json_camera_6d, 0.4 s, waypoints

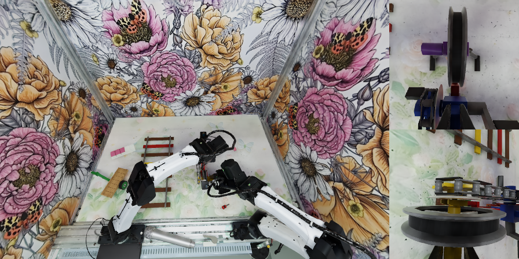R 85 245 778, -53 16 83, -10 -99 13, 23. L 45 137 839, -1 15 99, 100 -3 2, 10. Camera 885, 0 -63 -77
{"right": {"position": [0.085, 0.245, 0.778], "rotation": [-0.842, 0.011, -0.540, -0.097, -0.987, 0.131], "gripper": 0.023}, "left": {"position": [0.045, 0.137, 0.839], "rotation": [-0.032, -0.988, 0.154, 0.999, -0.030, 0.017], "gripper": 0.010}}

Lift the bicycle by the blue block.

{"right": {"position": [0.109, 0.236, 0.745], "rotation": [-0.834, -0.006, -0.552, -0.072, -0.990, 0.120], "gripper": 0.048}, "left": {"position": [0.046, 0.137, 0.839], "rotation": [-0.032, -0.988, 0.154, 0.999, -0.029, 0.017], "gripper": 0.000}}
